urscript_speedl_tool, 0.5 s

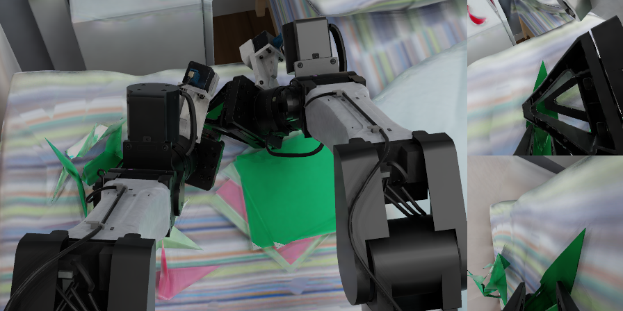R -30 785 489, -75 61 24, 63 77 2, 33. L -45 782 461, 26 68 69, 93 1 -37, 19. Camera 810, 0 87 48, 100 0 0

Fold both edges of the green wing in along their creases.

speedl(in_tool([0.000, 0.000, 0.000, 0.00, 0.00, 0.00]), a=5) # right
rq_move(165) # right
speedl(in_tool([0.004, 0.000, -0.001, 0.01, 0.00, 0.01]), a=5) # left
rq_move(210) # left
